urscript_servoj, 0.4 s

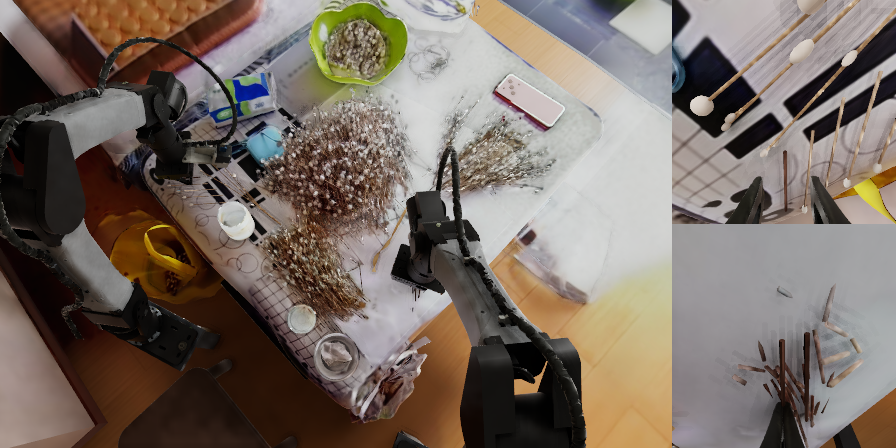R joints 31 116 78 -53 0 26, 310 -125 12, -2 -1 -100, 8 -100 1, 1. L joints 18 109 69 -52 0 78, 311 412 22, -2 0 -100, -87 -50 2, 34. Camera 95 -54 786, 31 15 -94, 43 -90 0
servoj([0.5345, 2.0256, 1.3571, -0.9176, -0.0014, 0.4625]) # right
rq_move(251) # right
servoj([0.3116, 1.8987, 1.2101, -0.9016, -0.0074, 1.3593]) # left
rq_move(161) # left

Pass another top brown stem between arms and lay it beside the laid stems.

servoj([0.5543, 1.9541, 1.5416, -1.1427, -0.0460, 0.4942]) # right
rq_move(255) # right
servoj([0.2750, 1.8526, 1.3491, -1.0875, 0.1158, 1.2073]) # left
